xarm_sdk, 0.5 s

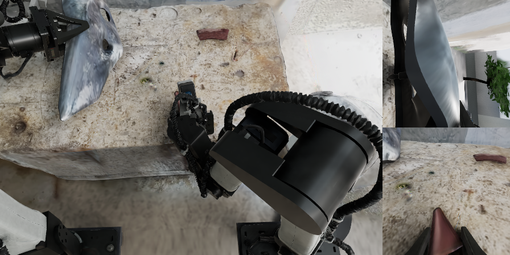R 320 -18 12, 89 17 -42, 19 -98 -1, 38. L 442 196 142, 45 -85 -28, -4 -34 94, 18. Camera 40 -20 617, 34 -2 -94, -3 -100 1
right.set_servo_cartesian([319.7, -18.0, 11.9, -179.1, -65.4, 10.0])
right.set_gripper_position(340)
left.set_servo_cartesian([442.5, 196.2, 142.4, 106.9, -10.9, 24.8])
left.set_gripper_position(164)

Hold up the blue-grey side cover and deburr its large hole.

right.set_servo_cartesian([320.2, -23.2, 57.7, -170.7, -62.5, 4.9])
right.set_gripper_position(0)
left.set_servo_cartesian([429.8, 179.2, 191.3, 107.9, -10.8, 22.2])
left.set_gripper_position(0)
